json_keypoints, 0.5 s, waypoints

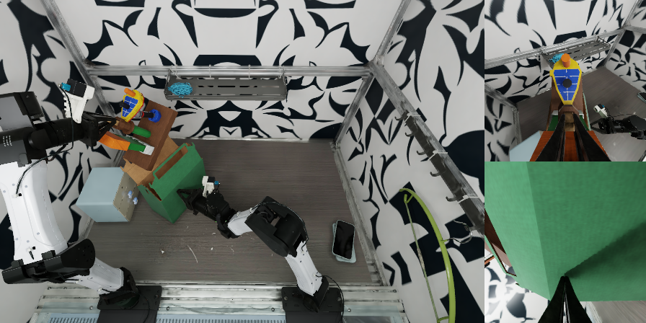R 326 166 167, 50 87 -1, 0 -1 -100, 0. L 361 301 487, 79 -46 -40, -50 -87 2, 14. Camera -114 -63 914, 62 0 -78, 1 -100 1
{"right": {"points": [265.7, 62.1, 167.9, 325.6, 166.2, 176.5, 325.6, 166.0, 156.5]}, "left": {"points": [266.7, 356.4, 535.5, 352.9, 286.0, 487.6, 369.8, 315.5, 486.9]}}

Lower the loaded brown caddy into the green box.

{"right": {"points": [265.5, 62.3, 162.4, 325.7, 166.5, 168.5, 325.4, 165.9, 148.5]}, "left": {"points": [274.1, 337.3, 529.5, 359.0, 273.4, 472.9, 369.3, 290.6, 472.4]}}
